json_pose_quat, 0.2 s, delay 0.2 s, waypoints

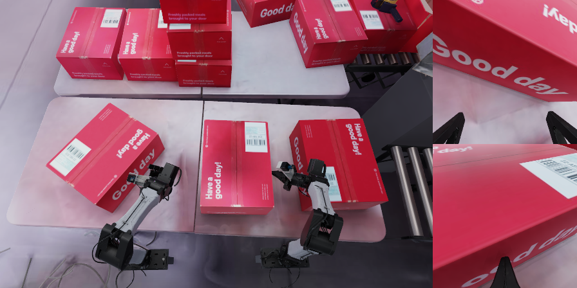R 348 -268 146, 41 80 -43, 89 -46 -1, 0. L 329 302 151, 45 60 -66, 89 -30 34, 94. Camera -17 0 1248, 42 -1 -91, -1 -100 1
{"right": {"position": [0.348, -0.268, 0.146], "rotation": [0.282, -0.724, -0.438, -0.452], "gripper": 0.000}, "left": {"position": [0.329, 0.302, 0.151], "rotation": [0.096, -0.699, -0.583, -0.404], "gripper": 0.094}}

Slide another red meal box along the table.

{"right": {"position": [0.348, -0.226, 0.160], "rotation": [0.337, -0.673, -0.459, -0.472]}, "left": {"position": [0.379, 0.272, 0.151], "rotation": [0.046, -0.713, -0.595, -0.368], "gripper": 0.095}}
